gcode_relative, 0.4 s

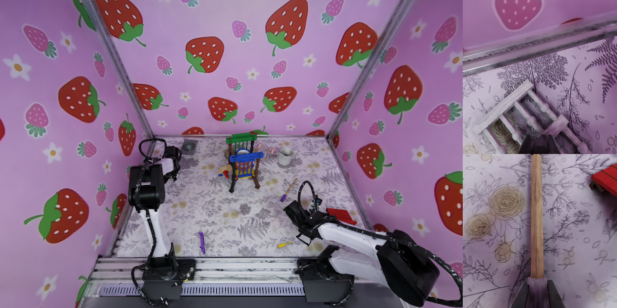R 196 -283 27, 47 -36 -81, -58 -81 3, 15. L 430 447 35, 21 64 -74, 95 -32 -1, 13. Camera -124 55 882, 64 0 -77, 0 -100 -1

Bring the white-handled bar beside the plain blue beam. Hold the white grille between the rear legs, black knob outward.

T1 G91 G1 X12.2 Y38.5 Z46.6 A7.7 B-3.2 C6.1 S0.0
T2 G91 G1 X-15.1 Y-26.0 Z55.2 A-8.1 B0.8 C-8.7 S0.0
